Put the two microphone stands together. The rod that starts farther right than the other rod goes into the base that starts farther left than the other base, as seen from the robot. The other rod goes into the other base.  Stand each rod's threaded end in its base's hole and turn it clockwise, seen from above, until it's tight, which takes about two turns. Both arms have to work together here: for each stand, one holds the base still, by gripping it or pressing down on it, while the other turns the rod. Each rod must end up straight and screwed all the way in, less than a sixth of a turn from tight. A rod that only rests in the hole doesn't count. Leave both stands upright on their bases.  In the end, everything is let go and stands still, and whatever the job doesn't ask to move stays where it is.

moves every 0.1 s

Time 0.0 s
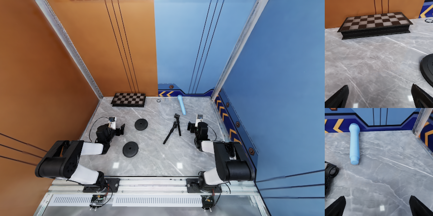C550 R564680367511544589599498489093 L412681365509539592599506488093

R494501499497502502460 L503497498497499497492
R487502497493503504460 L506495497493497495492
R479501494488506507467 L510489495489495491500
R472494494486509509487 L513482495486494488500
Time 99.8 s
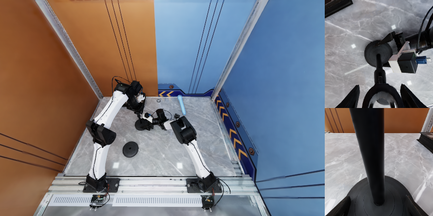C550 R454691371403524501501499600078 L455653372508599515591499459061

R508502502499501492500
R507503502498502494500
R507504502497502495500
R507506502497502495500
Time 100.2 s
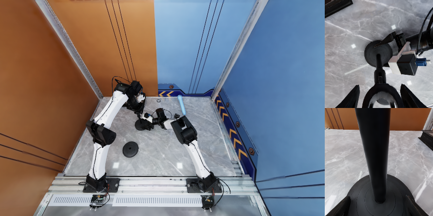C550 R455691371404527500499497600078 L455653372508599515591499459061

R507508502496503495500
R508511502495503494500
R508513501494503494500
R508513501494503494500
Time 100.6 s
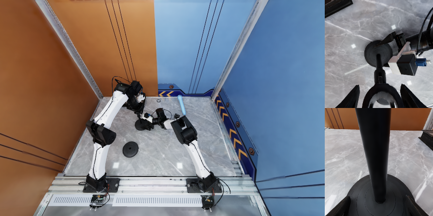C550 R455691371404528500499497600078 L455653372508599515591499459061

R508513501494503494500
R508513501494503494500
R508513501494503494500
R508513501494503494500
R508513501495503494500
R508513501495503494500
R508513501494503494500
R508513501494503494500
R508513501494503494500
R508513501494503494500
R508513501494503494500
R508513501494503494500
R508513501494503494500
R507514500495503494500 L499500498500500500494
R505515499496503493500 L498500496500500500494
R504516498497503493500 L498500496500500500485
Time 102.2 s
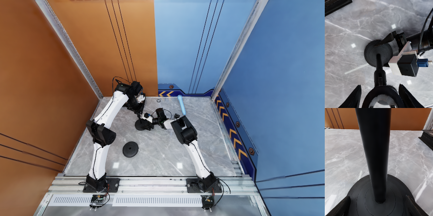C550 R455691371404528500499497600078 L455654372507599514591499459053

R503517498497502493500 L498497497501500500489
R504517498497503493500 L499492499502500499484
R505517499497503493500 L499492499502500499490
R505517499497503493500 L499492498502500499494
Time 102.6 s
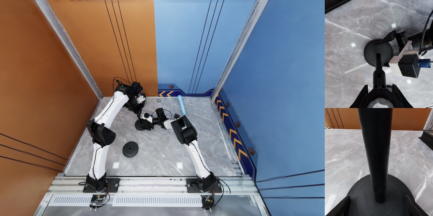C550 R455691371404528500499497600078 L455655372507599513591499459036

R505517500497503493500 L499492498
R505516500497503493500 L499493498
R505517500497503493500 L500494499
R505517500497503493500 L500498501
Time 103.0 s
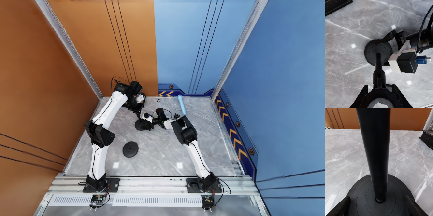C550 R455691371404528500499497600078 L455653371508599515591499459036

R505517500497503493500 L501502502
R506517500497503493500 L501503503
R506516500497503493500 L502503503
R505517500497503493500 L502503504
R505517500497503493500 L502504505
R505517500497503493500 L502505505
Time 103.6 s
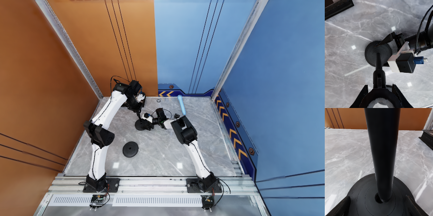C550 R455691371404528500499497600078 L455651372509598517591499459036

R505517500497503493500 L502509504
R505516500497503493500 L502511503497500502500
R505517500497503493500 L501513502496500502500
R505517500497503493500 L501515502495500502500
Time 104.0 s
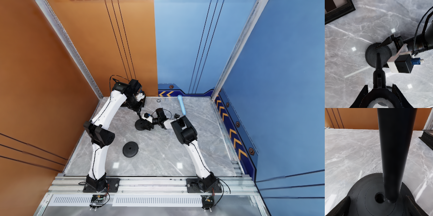C550 R455691371404528500499497600078 L456649373510598519591499459036

R505517500497503493500 L500516501495500502500
R505516500497503493500 L500516501495500502500
R506516500497503493500 L500514500496500502500
R506517500497503493500 L500509499497500501500
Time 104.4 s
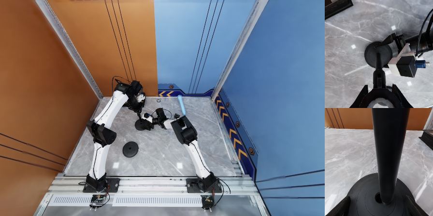C550 R455691371404528500499497600078 L456653373508598516591499459036

R505517500497503493500 L500503500
R505517500497503493500
R505516500497503493500
R505517500497503493500
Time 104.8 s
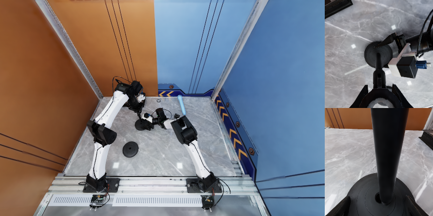C550 R455691371404528500499497600078 L456653373508599515591499459036

R505517500497503493500
R505516500497503493500
R504512500498502495500
R502509500498502497500
R501503500499501499500
R499499500500500500500
R499495501499500502500
R498491502499501503500
R497488504498502506483
R495485505499502508483
R495485505499501509491
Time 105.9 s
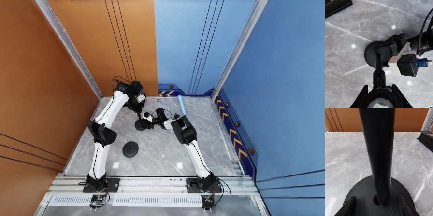C550 R454690372403525501501500600062 L456653373508599515591499459036

R495485504500501509481
R495483505501501510481
R496485504502501508474
R497487503502501506484
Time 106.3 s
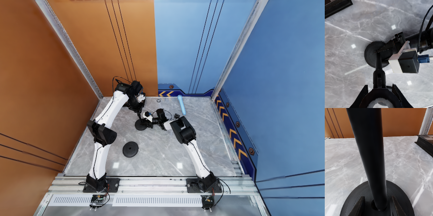C550 R454689373402519502502502600032 L456653373508599515591499459036

R498488503503500504491
R498489502503500503500
R498489502503500503500
R498489502503500503500
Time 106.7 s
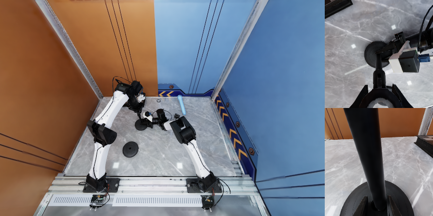C550 R454689373402518502503503600027 L456653373508599515591499459036

R498489502503500503473
R498490502503500502473
R498491501503499502485
R499491501503499502485
R498491501503499502485
R498491501503499502490
R499491501503499502490
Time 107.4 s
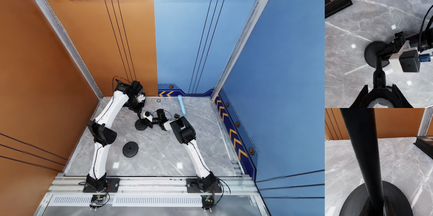C550 R453689373402518503503502600016 L456653373508599515591499458036

R499491501503500502490 L500500500500500500515
R499491501503500502490 L500499500500500500515
R499495500 L500498500500500500519
R500500499 L500495500501500500511
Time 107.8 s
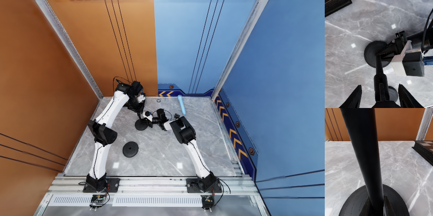C550 R453687373401515503503498600016 L456654373508599514591499458057

R500503498 L500495499501500500506
R500506497 L499496498
R500507497 L500496498
R500507497497500498490 L500496498
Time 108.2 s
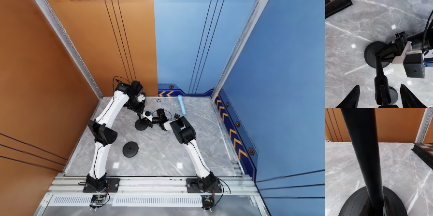C550 R453686374401514504503497600016 L456653374508599515591499458060

R500508496497500498490 L500496498
R500508496496500498490 L499498497
R500508497496500498490 L499499496
R500508496496500498490 L499499496
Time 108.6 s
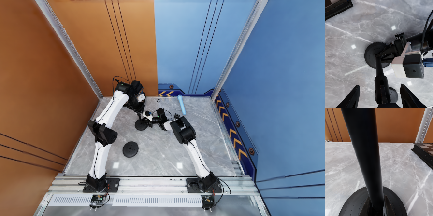C550 R453686374401514504503497600016 L456653374508598516591499458060

R500508497497500498490 L499499497
R500508497497499498490 L499499497
R501508497497500498490 L499499497
R501507498 L499499497
